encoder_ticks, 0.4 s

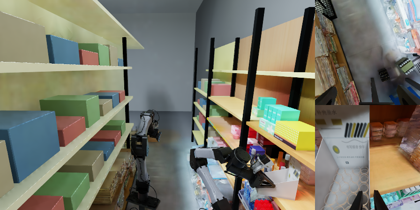R joints -135 33 58 -54 -47 -22, -24 -434 63, 10 -94 -33, -99 -11 0, 18. L joints 13 76 99 -85 6 12, 270 278 43, 47 1 -88, 0 -100 -1, 92. Camera -841 -213 574, 91 37 -21, 38 -93 0
510,2422,2714,1431,1513,1794,18,2197,2912,3179,1078,2117,2182,92

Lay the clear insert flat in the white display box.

502,2426,2715,1425,1501,1788,7,2197,2912,3179,1078,2117,2182,92
